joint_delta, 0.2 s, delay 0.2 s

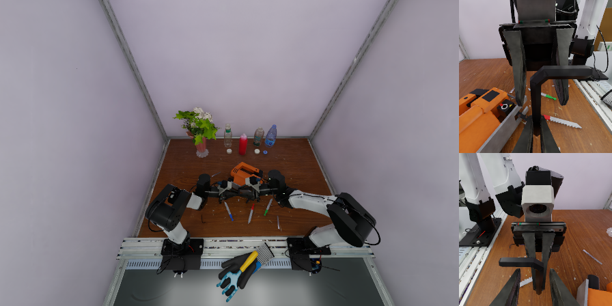R joints 40 86 35 31 -50 -15, 216 23 177, 2 97 -23, 100 -2 -1, 33. L joints -23 95 23 56 68 15, 222 42 142, -4 -99 -10, -100 4 -1, 8. Camera -116 87 895, 63 -1 -78, -1 -100 1

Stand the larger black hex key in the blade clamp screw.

R503504500519514510492 L500500500499500500492
